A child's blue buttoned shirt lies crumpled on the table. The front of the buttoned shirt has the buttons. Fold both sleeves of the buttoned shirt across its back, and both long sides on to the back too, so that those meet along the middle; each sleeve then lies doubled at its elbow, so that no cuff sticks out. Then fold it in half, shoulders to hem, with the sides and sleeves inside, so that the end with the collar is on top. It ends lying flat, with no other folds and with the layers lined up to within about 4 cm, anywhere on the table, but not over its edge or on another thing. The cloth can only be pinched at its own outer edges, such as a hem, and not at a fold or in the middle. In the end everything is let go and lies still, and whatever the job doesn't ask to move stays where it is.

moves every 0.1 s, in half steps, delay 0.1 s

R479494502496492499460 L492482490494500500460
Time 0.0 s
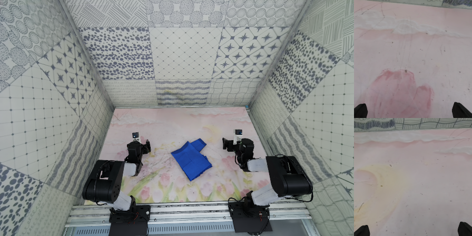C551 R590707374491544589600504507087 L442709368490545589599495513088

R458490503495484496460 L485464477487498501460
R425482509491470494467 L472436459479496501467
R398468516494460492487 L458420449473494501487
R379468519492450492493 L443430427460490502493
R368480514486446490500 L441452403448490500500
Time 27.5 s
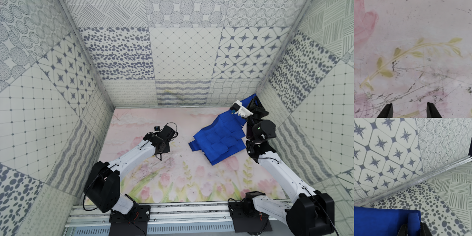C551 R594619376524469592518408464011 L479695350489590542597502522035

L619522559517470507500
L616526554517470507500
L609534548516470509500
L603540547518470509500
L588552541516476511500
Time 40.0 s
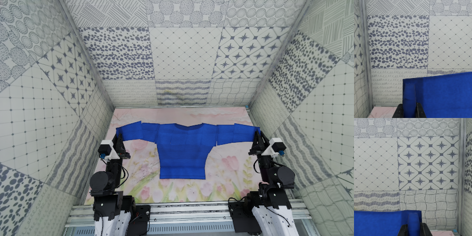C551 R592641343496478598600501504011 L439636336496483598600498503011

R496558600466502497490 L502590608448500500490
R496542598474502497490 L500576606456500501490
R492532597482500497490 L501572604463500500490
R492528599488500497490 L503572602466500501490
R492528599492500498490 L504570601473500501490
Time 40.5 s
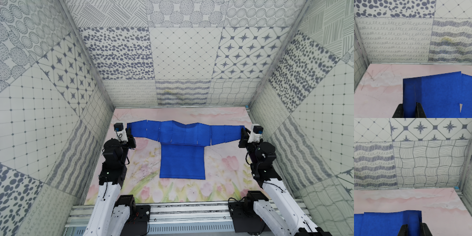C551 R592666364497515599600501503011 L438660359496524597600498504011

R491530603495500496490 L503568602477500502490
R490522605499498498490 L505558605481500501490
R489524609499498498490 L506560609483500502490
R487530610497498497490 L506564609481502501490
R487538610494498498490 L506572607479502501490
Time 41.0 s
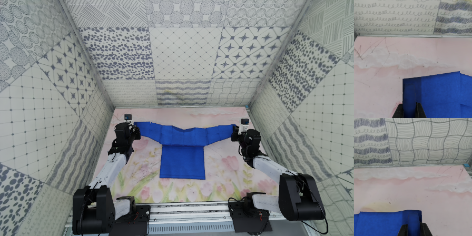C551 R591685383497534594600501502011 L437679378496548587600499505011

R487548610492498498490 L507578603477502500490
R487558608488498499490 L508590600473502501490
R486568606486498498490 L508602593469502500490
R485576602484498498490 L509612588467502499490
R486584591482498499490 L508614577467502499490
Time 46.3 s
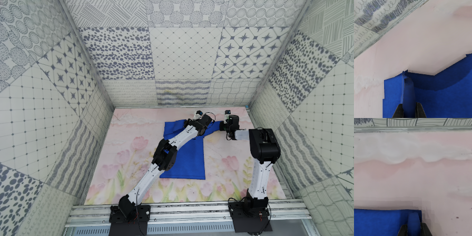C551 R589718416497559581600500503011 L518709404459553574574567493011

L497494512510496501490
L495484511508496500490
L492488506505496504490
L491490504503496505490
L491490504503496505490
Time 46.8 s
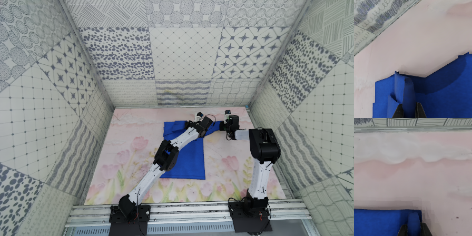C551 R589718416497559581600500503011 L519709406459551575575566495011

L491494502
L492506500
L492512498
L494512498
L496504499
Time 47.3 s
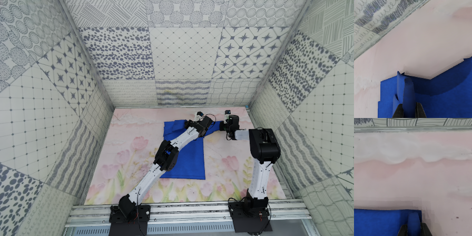C551 R589718416497559581600500503011 L518708406457550575573568497011

hold
hold
L500498500501500498525
L500498500501500498525
L500500500501500498519
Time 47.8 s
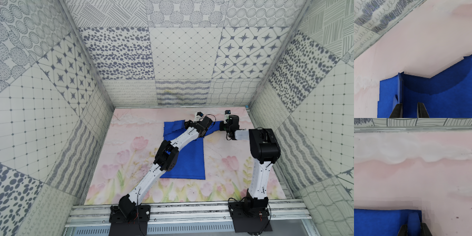C551 R589718416497559581600500503011 L518708406457550575573568497035

hold
hold
L502494501
R497492487499502498490 L502490501
R493484473497504497490 L502490501
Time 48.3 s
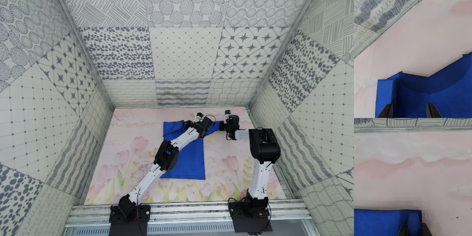C551 R589718415497559581600500503011 L518710405457550575573568497035

R482456435494510492490 L509476484501504498500
R471418407493514488490 L515458467501506496500
R447368434499512479490 L512442439498510491500
R435346474503510472490 L519422422498514485500
R422362497503508468490 L499426413492514475500
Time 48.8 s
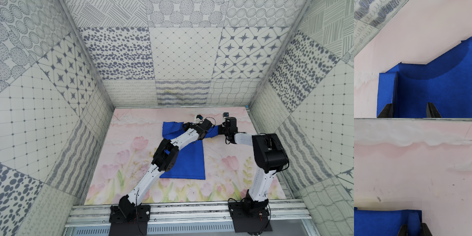C551 R582709403505563578600492500011 L516709399457552574571570492035

R420380497497510464490 L479438418489512466500
R415396492494510461490 L437468433482506460500
R411402490495512459490 L415490448477500456500
R401426492495512457490 L392506471475494454500
R397462491491512456490 L380512484476490452500
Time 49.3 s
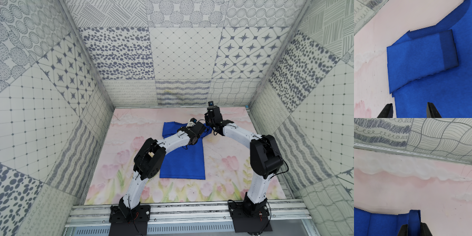C551 R555683407516556581596470501011 L501701381470568567582554482035

R396494486490514454490 L383514489478490451500
R395502488490514454490 L389512489479490449500
R399516489493514457490 L395510490483492448500
R401528490497514458490 L395510490486492446500
R414556487499512458490 L401510492489494449500
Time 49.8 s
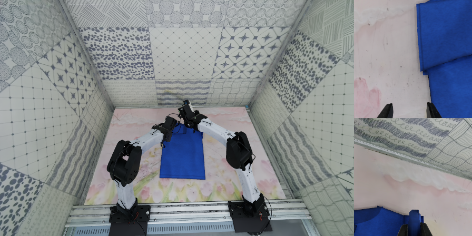C551 R526686408530553579586449502011 L469704378481583553596527492035

R425574488501510457490 L410508494492496452500
R442594486502508463490 L435504497497500458500
R453600489503506472490 L453502498498502462500
R473572491505506481490 L487496503501508473500
R486542496505508489490 L509492506503512482500
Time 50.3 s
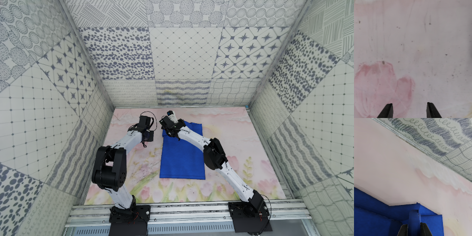C551 R510710407539547579574433504011 L449707376494588547600506502035

R499504498506508493525 L521492506503512488500
R505486497507506498525 L520492503504510493500
R513484491503506497519 L518490503504510495500
R510482492503504497500 L515492504504508495500
R505458497506504500500 L511490505503508497500
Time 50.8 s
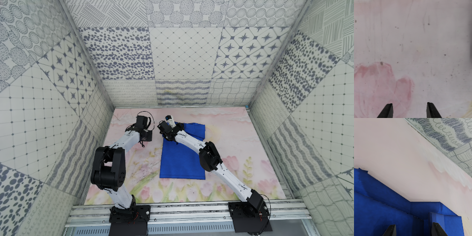C551 R509716407541546578572431503035 L451707377499588548600502499035

R505458497508504502500 L507492504503504497500
R503458497506504502500 L503494503
R502462499506502502500 L501496502
R491456479500498508500 L506500502
R482456458493492517500 L510504501
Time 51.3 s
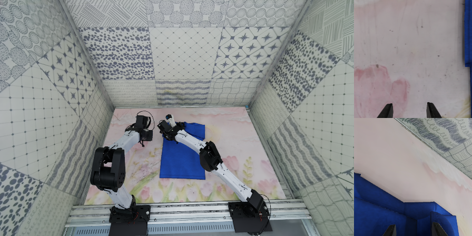C551 R510711407543545579573431500035 L452706377501587549600500497035

R483456427484488529500 L523510500
R480462407478484542500 L536516497
R501478403473488553500 L551524497
R524494405469494560500 L555534494
R561518421464506563500 L559542495495492503500
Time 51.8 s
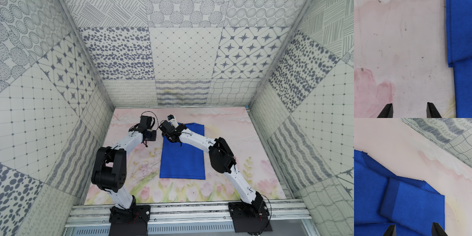C551 R513699388529560574584446511035 L461705377505586551600499493035

R586536436462514564500 L560554493495492505500
R605554456462522564500 L558558493493490504500
R613566466462526562500 L553554496495490505500
R591582471466524557500 L544548499495488505500
R566590470471520554500 L539542502496488505500
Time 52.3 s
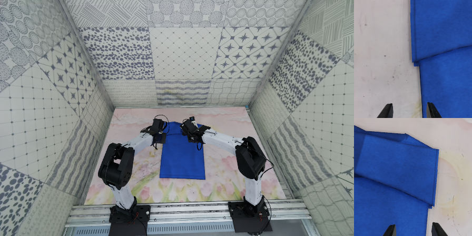C551 R537703378518580558597475504035 L474711375505587549600499492035

R536592475478512544500 L525530507499488504500
R515588477484506535500 L517520513501488504500
R492558490491500527500 L505514514501490502500
R484532500497498520500 L498512514501490504500
R480512505498496514500 L495514509499492504500
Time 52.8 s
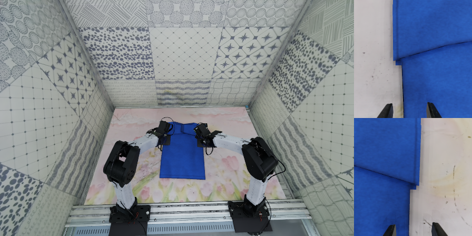C551 R547716372509588546600493495035 L479714375504587549600499494035

R484512504499496510500 L495516509498492506500
R490514499496496507500 L496516507498494506500
R492514500496498507500 L496516507498494506500
R495514496495498505500 L496514505499496504500
R499514496 L497508503
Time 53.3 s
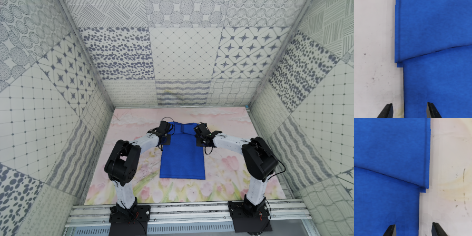C551 R545716373503588547600498496035 L479716375502587549600500496035

R501514496
R503512497
R502510499
R502510499
R502510499
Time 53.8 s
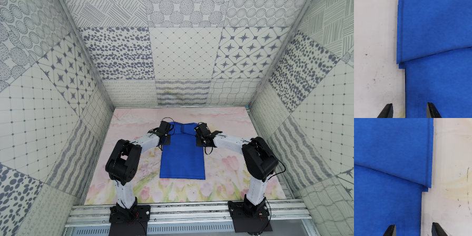C551 R545717373502589546600499496035 L479716376501587549600501497035

R502510499
R502508499
R502504499
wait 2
R502514501 L501514498
R502528501 L501528498
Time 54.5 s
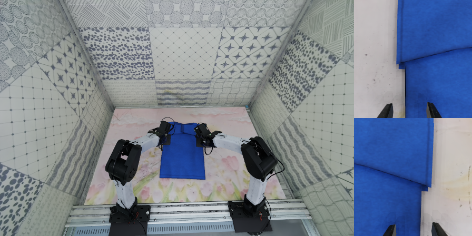C551 R545718372503589546600499496035 L479716376501587550600501497035

R502540501 L499542496
R501542502 L496552491498498501500
R500524506 L495542488
R498518506 L494526490
R499518502 L496510493
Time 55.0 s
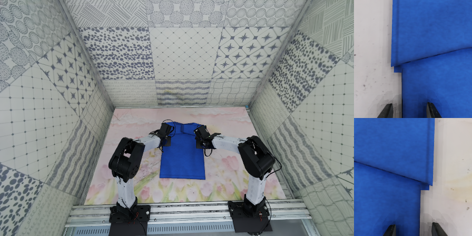C551 R545722372503589546600499496035 L479722377501587549600501497035

R502518501 L494508490
R502518501500498500465 L493508488498500501465
R502518501500498500465 L493510488496500501465
R503518497497498497486 L495508488498500501487
R500518492494498498490 L494506490498500501490
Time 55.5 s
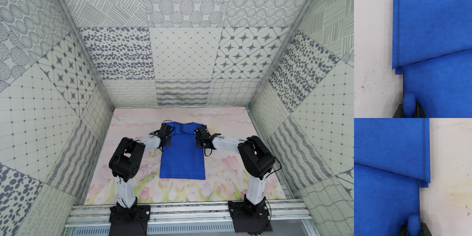C551 R545722374502587549600500495011 L479722377501586550600500497011

R503518488493498496490 L494506490496500501490
R504518485493498496490 L495506488496500501490
R504518485491498495490 L495506488
R507518483491498495490 L495506488
R507518483491498495490 L496504491
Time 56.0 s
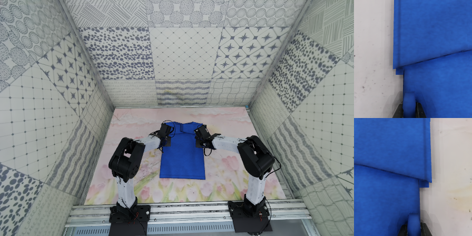C551 R545722375501587550600501495011 L479722377501586551600500498011

R507518483491498495490 L498504491
R507518483491498495490 L498504493
R507518483491498495490 L498504493
R507518483491498495490 L499504496
R507518483491498495490 L501504496
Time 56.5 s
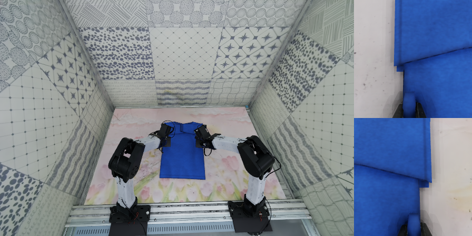C551 R545722375501587550600501495011 L479722376501587550600501498011

R507518483491498495490
R507518483491498495490
R505508483491498495490 L499492496
R505500483491496495490 L500484492
R504484470491496495490 L502468471
R503468459491494495490 L502454455500498500490
R502470455492494514490 L510438457
R496468460498494537490 L516426478506496500490
R492468475502496554490 L528410503511496505490
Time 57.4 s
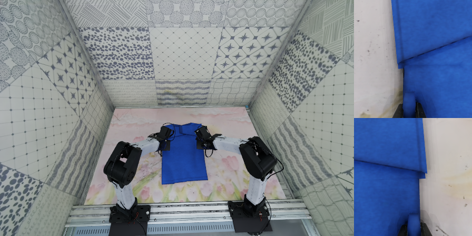C551 R546722370500589546600501497011 L478720367500590544600502497011

R485468496504498568490 L535400518514496510490
R475468510507500572490 L548384530517496513490
R467468508507498572490 L549378532519496515490
R464468503507496574490 L555390525516494519490
R466466501507496574490 L559410520513494522490
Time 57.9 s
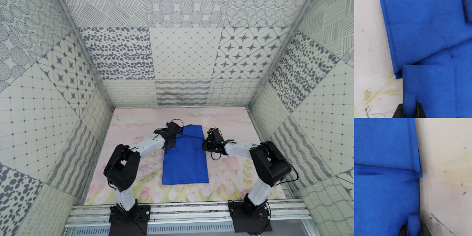C551 R547722368467582547592540495011 L488702366493588546599510496011

R471466500506496570490 L564450515508494525490
R473466501505496566490 L568478510508492525490
R473466501504496553490 L565506511508492525490
R474466505505496541490 L565518513510492523490
R477468508505496526490 L553534519514492518490
